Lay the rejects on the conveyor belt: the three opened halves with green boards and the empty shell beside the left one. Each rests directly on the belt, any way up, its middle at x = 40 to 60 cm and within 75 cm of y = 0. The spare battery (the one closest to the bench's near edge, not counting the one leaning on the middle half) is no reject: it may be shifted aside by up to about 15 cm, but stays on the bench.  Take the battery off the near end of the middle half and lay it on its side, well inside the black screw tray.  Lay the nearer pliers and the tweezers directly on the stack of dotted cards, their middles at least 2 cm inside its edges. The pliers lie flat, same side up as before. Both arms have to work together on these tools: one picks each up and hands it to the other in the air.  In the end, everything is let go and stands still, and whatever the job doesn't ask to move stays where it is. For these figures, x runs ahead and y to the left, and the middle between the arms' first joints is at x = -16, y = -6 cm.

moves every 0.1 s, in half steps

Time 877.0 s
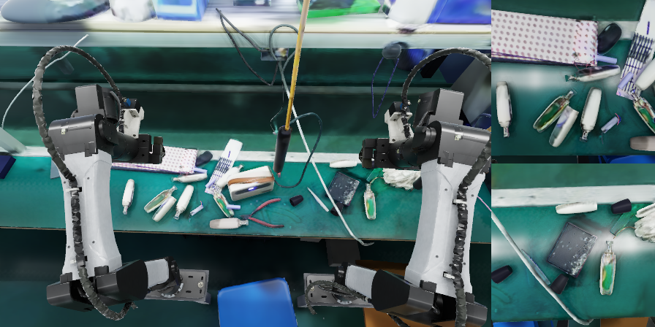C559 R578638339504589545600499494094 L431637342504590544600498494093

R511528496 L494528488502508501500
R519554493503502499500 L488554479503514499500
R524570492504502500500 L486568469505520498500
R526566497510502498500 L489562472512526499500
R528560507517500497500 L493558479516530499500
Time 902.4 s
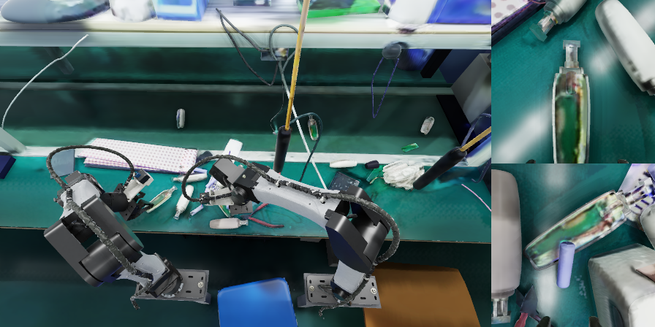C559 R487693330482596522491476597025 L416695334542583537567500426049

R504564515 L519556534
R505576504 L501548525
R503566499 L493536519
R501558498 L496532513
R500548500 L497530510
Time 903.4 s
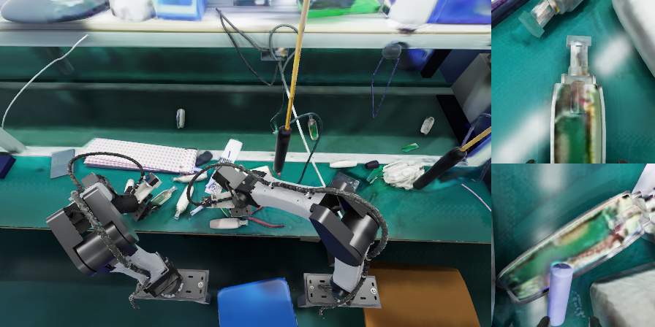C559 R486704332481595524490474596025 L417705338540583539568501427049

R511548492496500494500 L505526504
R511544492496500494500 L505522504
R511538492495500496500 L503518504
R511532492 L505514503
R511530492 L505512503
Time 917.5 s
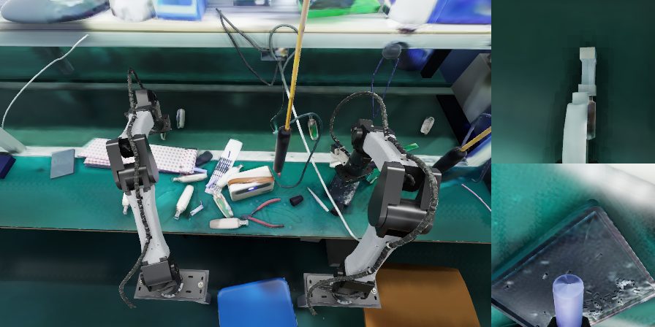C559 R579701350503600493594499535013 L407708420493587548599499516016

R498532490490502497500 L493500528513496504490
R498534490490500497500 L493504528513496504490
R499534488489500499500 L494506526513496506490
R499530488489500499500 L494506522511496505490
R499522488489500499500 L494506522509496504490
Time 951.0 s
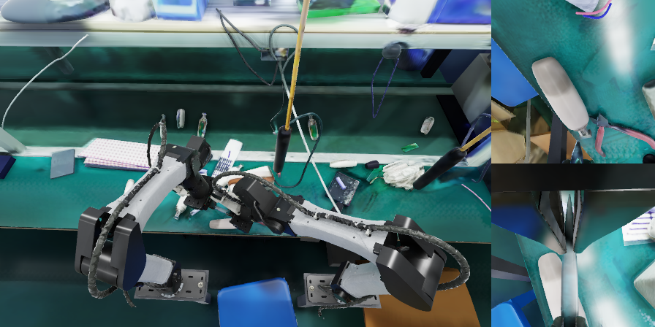C559 R481686319441577525540500592011 L470686325531594489541497591008

R501500503501500498518
R502500501501500498514
R498498499
hold
hold
R512488494 L473496514
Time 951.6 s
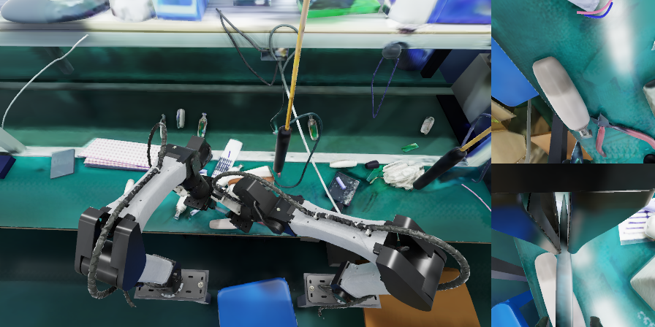C559 R481686319442577526541500591026 L470686324531594489541497591008

R523478489 L446494525
R523476489 L445492527
R530474492501496503500 L439492535500500500500
R538484496500490500500 L434494539502502501500
R538494494498488499500 L432496540502500501500
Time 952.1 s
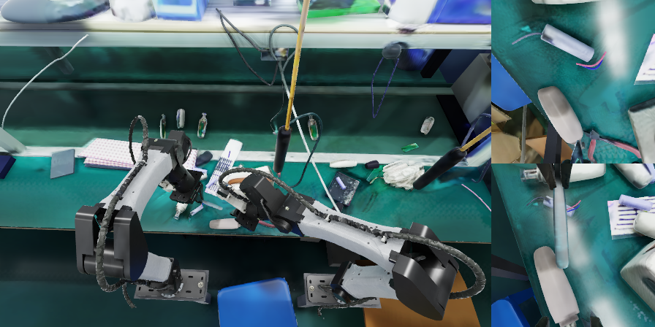C559 R486682319441577527541499591026 L458685330531595491536497593008

R540504490498484499500 L428498543504494500500
R539508488498478499500 L427500545504490500500
R540510490498476499500 L423502549506484501500
R529506490498478499500 L440502542506488501500
R528508489497476501540 L439502544506488501500
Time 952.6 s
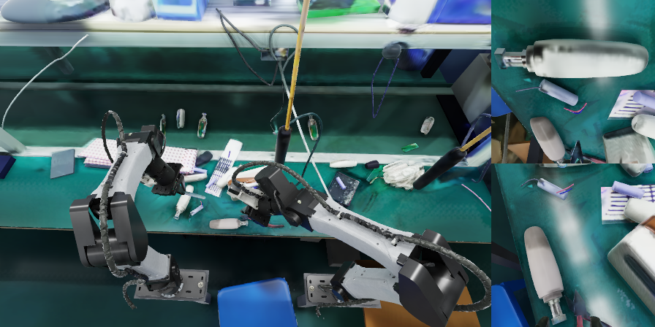C559 R493683321440577522534499594035 L445685336532595497525495597008

R528512489497474501540 L435502553508486502500
R535516492497472501540 L420502561510480503500
R528514489499474502522 L435504551510484503500
R527516486496472503513 L435504553510484503500
R529518485496472503500 L431504556510484503500
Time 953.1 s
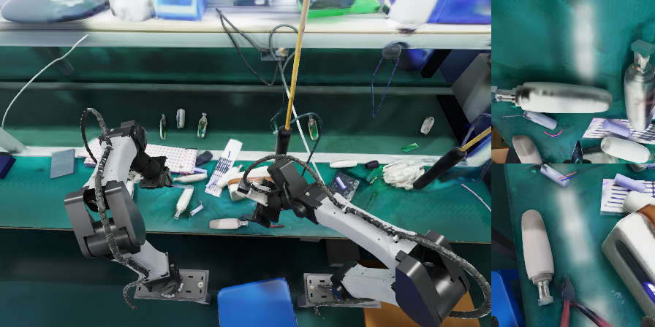C559 R499684323438576517524498597087 L433685344531595504512492599008

R534522490495470502500 L418504565513480502500
R527522486495474502500 L432504554510484503500
R526522484495472502500 L432504554510484503500
R526516484495470502500 L428504557512482503500
R532516489495470502500 L414506563512478503500
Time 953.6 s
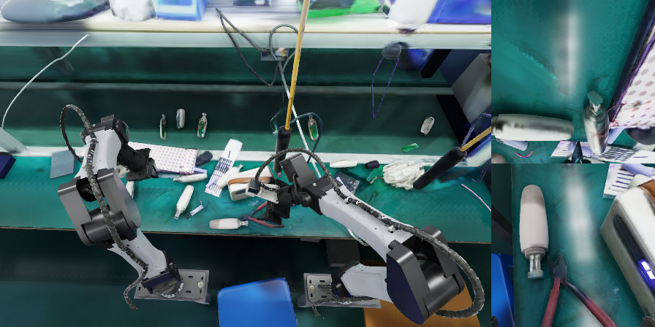C559 R506688325437577509513499599087 L419686352528595512499488599008

R523510489496474505500 L428508552510480503500
R520502492497474505500 L429508555511480501500
R521500493498472508500 L427506556511478501500
R526502497497470507500 L414506563511474501500
R521502493497474507500 L430506553511478501500
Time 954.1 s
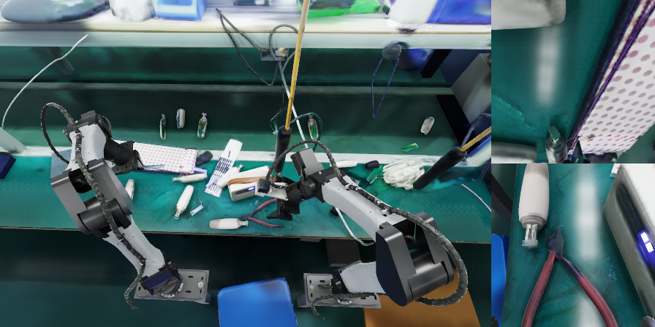C559 R512691327437578502502499600087 L405686360524595519486484598008

R508498484497480507500 L432506554511478501500
R497492479497484507500 L429506555512476499500
R493490481497490507500 L414506563512474499500
R494490486495494506500 L427508551510478498500
R494490488495494506500 L429514550509476500500
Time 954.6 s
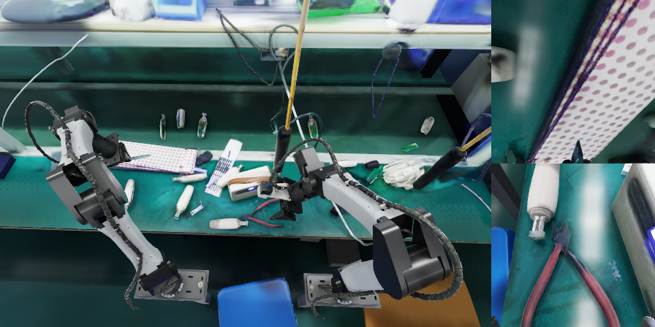C559 R513691326436577498495499600087 L393687368520594527473479594008

R494490490495496506500 L430518553510476498500
R496492494496498505500 L418522560512472499500
R500498496 L427522549511476501500
L438540541504482497500
L450548540496490494500
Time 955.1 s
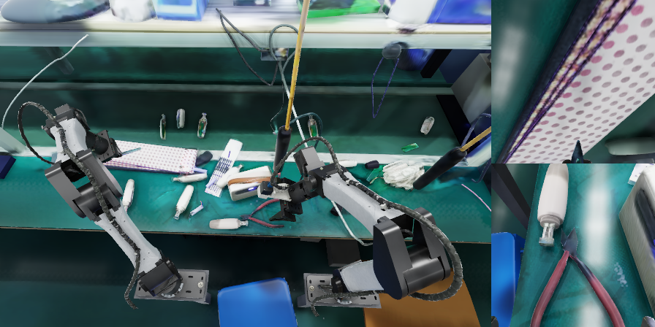C559 R513690325434575495494501600087 L382690376516594531461477589008

L451556541495494493500
L464554525493494492500
L477550507491496491500
L483540503495496493500
L482538505496496494500
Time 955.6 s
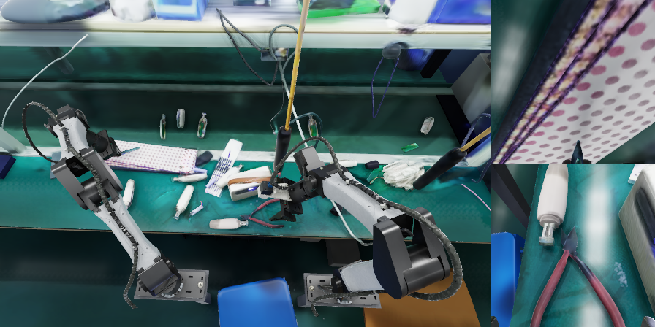C559 R513690325434575495494501600087 L377697380519594528459482589008

L485538504495496496500
L484536506
L484532506
L485532504
L485534504
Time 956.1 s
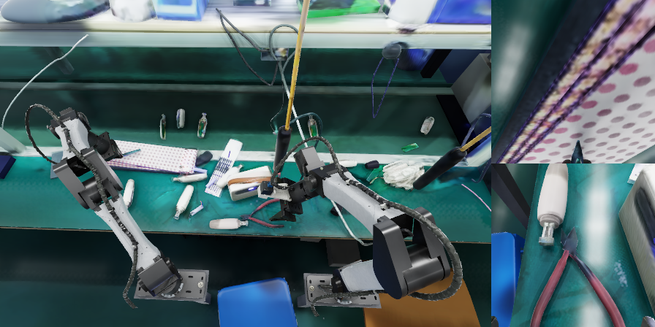C559 R513690325434575495494501600087 L377701380520594526458484589008

L485536504
L485536504
L486532502
L486530502499498497514
L486530502499498497514
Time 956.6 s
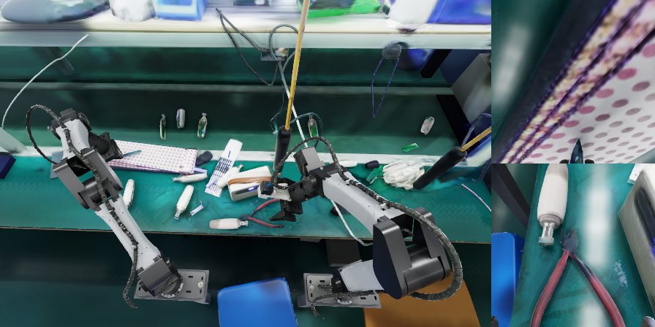C559 R513690325434575495494501600087 L377702381520594527458483589016

L486528502499498497510
L486524502
L488516503
L491506505
L497500507
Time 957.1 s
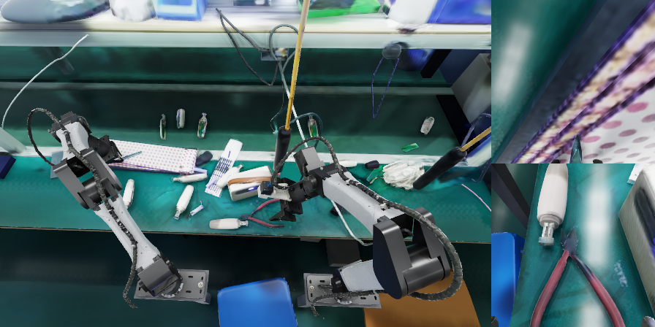C559 R513690325434575495494501600087 L375705380520594526457485589021

L499502506
hold
hold
hold
hold
R480524499
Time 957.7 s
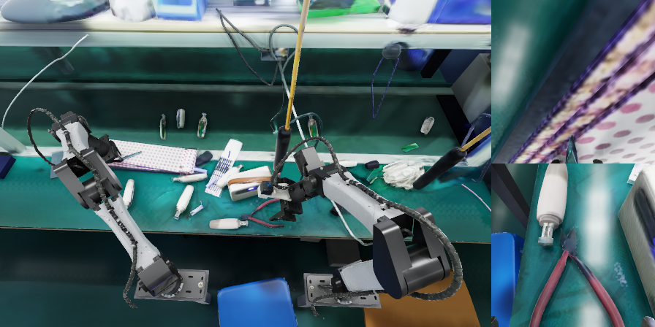C559 R513690325434575495494501600087 L375705381520594526457484589021

R463548498
R453566497
R463558489
R478550496
R487542500
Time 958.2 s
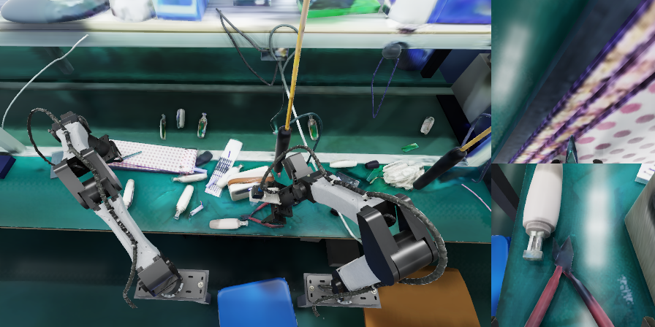C559 R507699326434575496494501600087 L375705381520594526457484589021

R489544495
R494546490
R495538491
R498534490
R499526488
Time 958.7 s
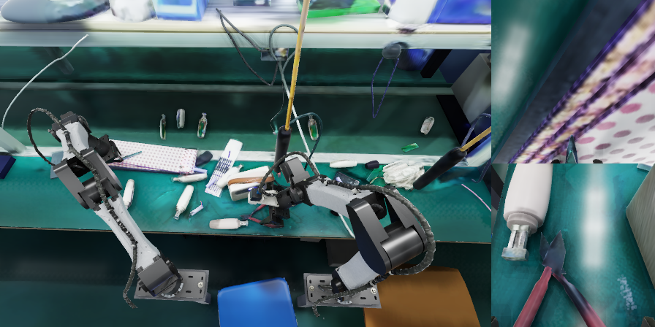C559 R506705327434575497495500600087 L375705381520594526457484589021

R500524487
R501526485
R502530483
R501532480
R500526482
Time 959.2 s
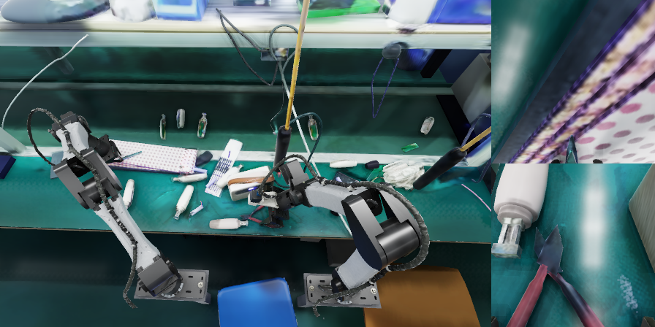C559 R506708327434575497495499600087 L375705381520594526457484589021

R502520483
R502516483
R502514483
R502514483
R502514483
R502514483
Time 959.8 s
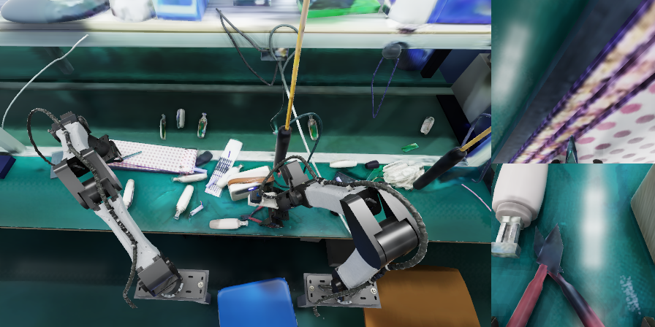C559 R506709326434575497495500600087 L375705381520594527457484589021

R502512483
R501508489
R502504492
R502504492
R503504493
R503504493
R503504493
R503504495
R503504495
R503504495
R502504496
R502504496
R502504496
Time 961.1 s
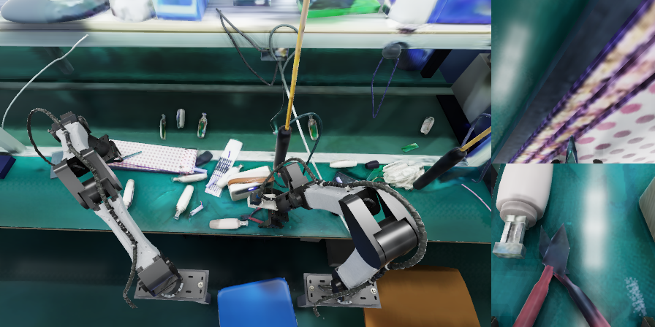C559 R505709326434575497495500600087 L375705381520594527457484589021

R502504496
R502504496
R504504497
R504504497
R504502497
R504502497
R504502497
R504504497499502497460
R504502497499502497460
R500500500500500500467
R500500500500500500488
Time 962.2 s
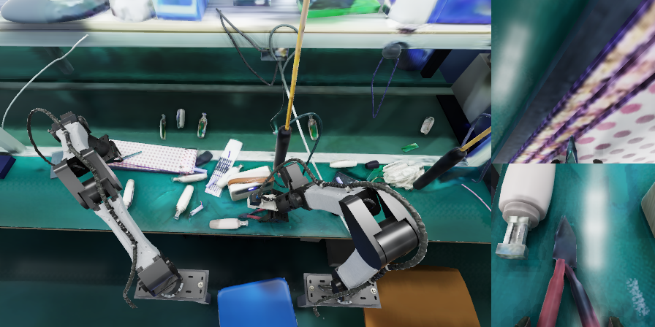C559 R505709325433575497494499600048 L375705381520594527457484589021

R500500500500500500489
R500500500500500500490
R505492504500500500490 L496470503505500504500
R508484506 L495440506512500508500
R508484506 L494440508512500508500
R508464506 L493400510520500514500
R505442507499502502490 L491358514526500519500
R498414508501506503490 L520336494526502519500
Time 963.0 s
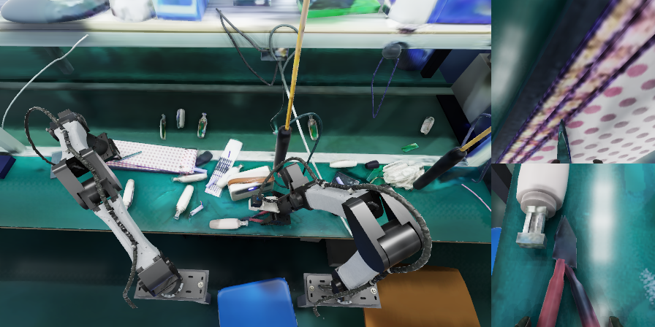C559 R508708322437578492494505600048 L374700382518594530458479588021

R490418522507506508490 L524354492521502517500
R478400532514508513490 L550368471514504511500
R469402532514514513490 L566406465505512507500
R460400527514518513490 L584436450498520504500
R454400527515522514490 L586442446496524503500
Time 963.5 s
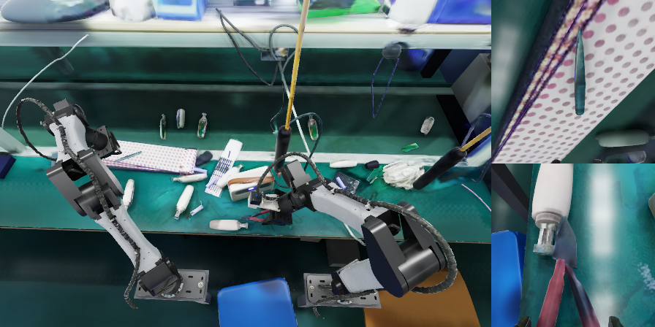C559 R507699320439579496501506600048 L384687377517593533463475590021

R444410529515526516490 L585446443498526504500
R437418530515528516490 L583446442498528504500
R428422530515528516490 L584450441498530504500
R423426532515530519490 L585452443498530504519
R416426535517530519490 L587456440498530504519
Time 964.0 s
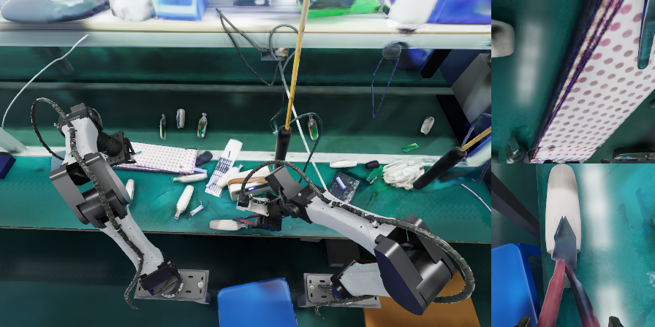C559 R499696316444582502513507599048 L400685367523594524478481596034

R413422538520532523490 L586458437498530504510
R407422537520532523490 L584458436497530505500
R401420539521532526490 L582460435496530505500
R396420541520532527490 L582462435496530505500
R416424546517526528490 L581466433495530502500
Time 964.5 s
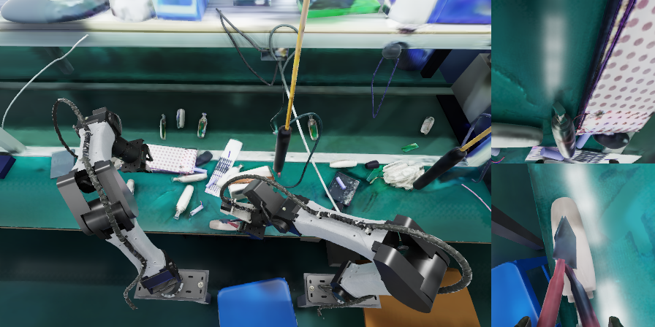C559 R489695313447584512526503596048 L417684358529595515496485599039

R436428549517520528490 L580468430494530504500
R450426549516514527490 L579468429494530504500
R451426545517508528490 L553468446496520503500
R451426543515506529490 L553468446496520503500
R451426541515502529490 L557472441496522503500
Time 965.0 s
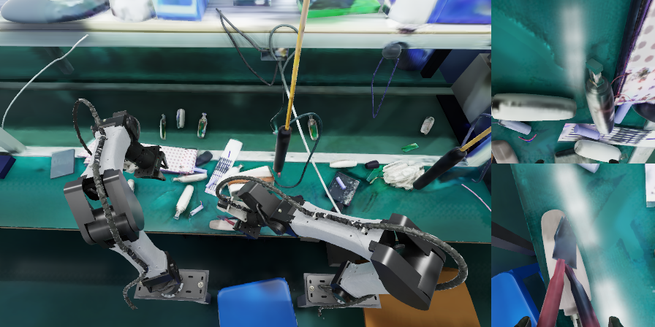C559 R487693315447583518533501594048 L430683351531595507512489599039

R455434534514502527490 L572474428494526504500
R466450524512500521490 L582470426494528504500
R481470513506500514490 L577470428495528502500
R490482506503498508490 L569474431493524501500
R495488502502498505490 L547476443495516502500
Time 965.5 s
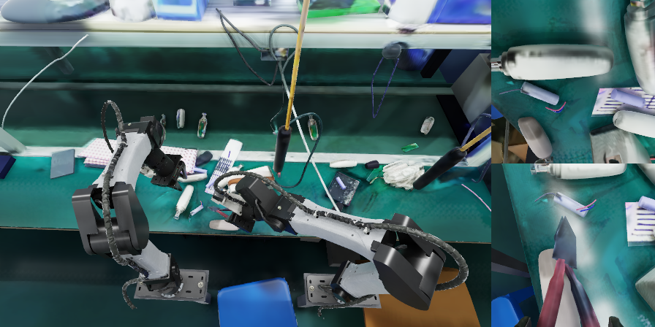C559 R482687319440577522534500594048 L446683341532595496530494595039

R497490501 L539476448495512502500
R498494499 L532476451496510503500
L532476451496510503500
L529476454496508503500
L523476458496506503500
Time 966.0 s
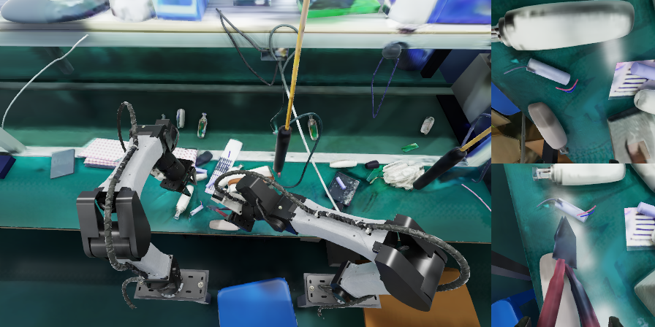C559 R481686319439576522533500594048 L453683337532594491539496592039

L516476461
L514476462497504501500
L513476464
L513476464497504501500
L516476463
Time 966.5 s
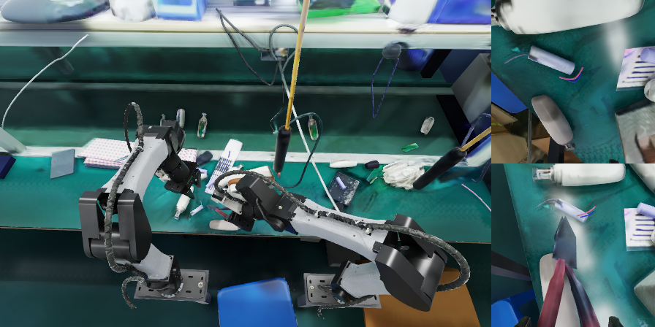C559 R481686319438576522533500594048 L456683335531594488542498591039

L509476467
L506476469
L500476471
L500476473
L500476473
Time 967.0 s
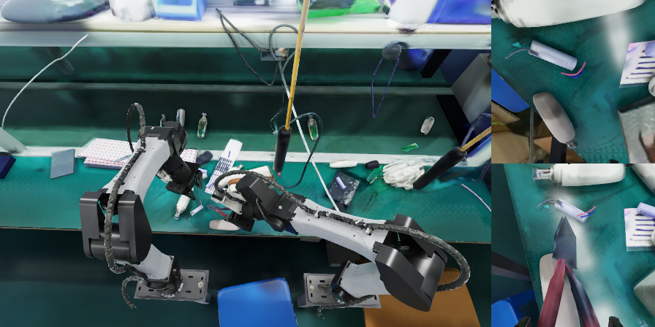C559 R481686319438576522533500594048 L457683334531594487542498591039

L500476473
L500478478
L501486485
L500496491
hold
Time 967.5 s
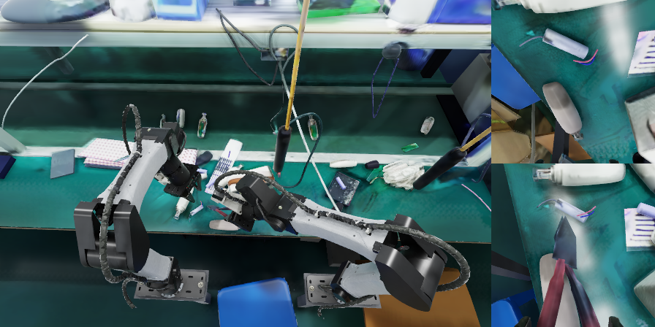C559 R481686319439576522533500594048 L457680331531594488542498591039

hold
hold
hold
L516508485502494501500
L530514470502488501500
L528512474502488501500
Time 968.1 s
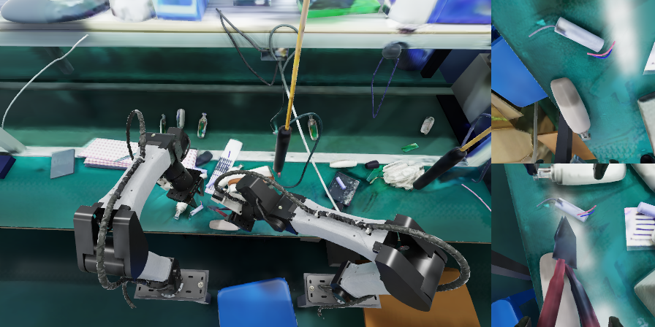C559 R481686319439576522533500594048 L460681326530594486541501591039

L529508490505488498500
L530512503507488499500
L533516500505490498500
L525510503505492498500
L520506510506492496500
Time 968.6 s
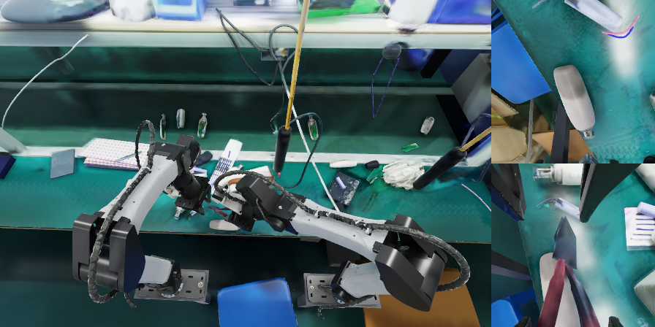C559 R481686319439576522533500594048 L465684323530594487537501593039

L519506511505494498500
L521508508505498498500
L521508508505498498500
L519508507505498498500
L519508507505498498500
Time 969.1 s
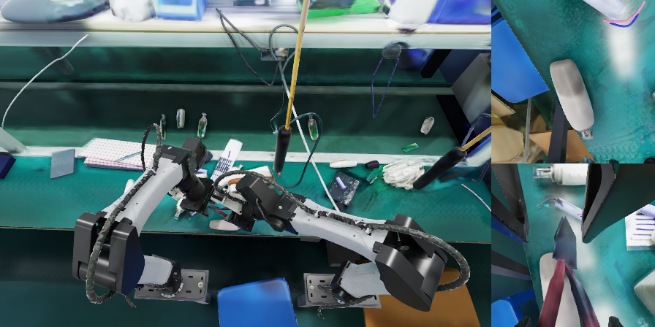C559 R481686319439576522533500594048 L468685322530595487536501593039

L516506508506498496500
L511502510506498496500
L506500512506498496500
L506498512505498498500
L505498509505498498500
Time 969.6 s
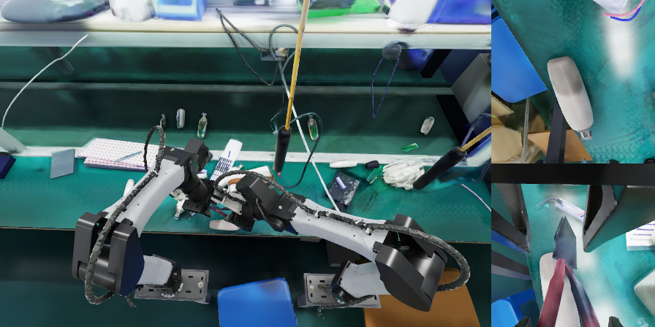C559 R481686319439576522533500594048 L469686322530595488535501594039

L505498509505498498500
L503498508
L504500506
hold
hold
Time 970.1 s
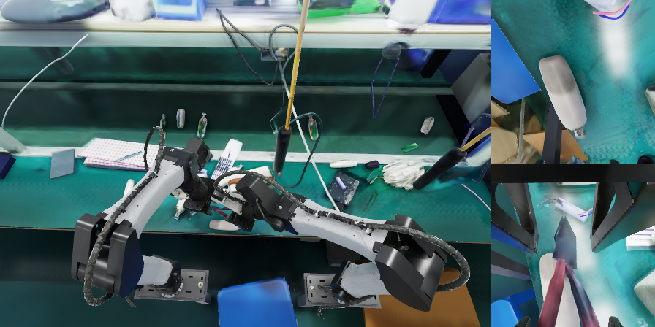C559 R481686319439576522533500594048 L470686323531595490535498594039

hold
hold
hold
L498500499500500500468
L498500499500500500468
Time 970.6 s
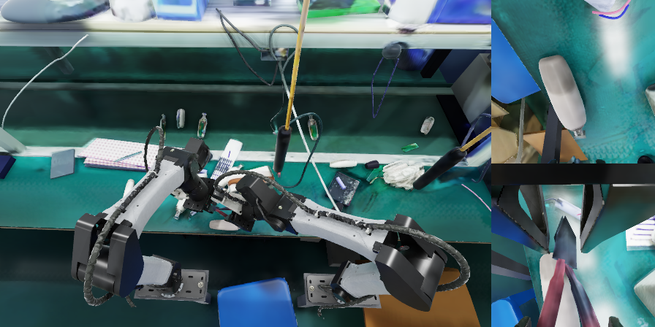C559 R481686319439576522533500594048 L470686323531595491535498594019

L498500499500500500483
L498500499500500500493
L498500499500500500493
L498500499500500500493
hold
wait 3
